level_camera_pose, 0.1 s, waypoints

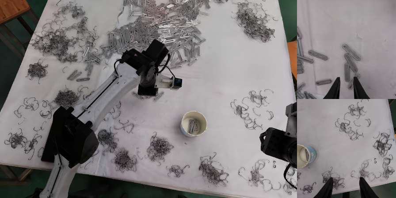R 356 541 84, 13 92 38, 94 0 -33, 45. L 26 682 303, 21 97 12, -11 15 -98, 23. Camera 761, 1 93 35, 100 -1 0
R589635271513592538594500467045 L506671326521597512489515402023

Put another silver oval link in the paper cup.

L498678331520598508491510401023
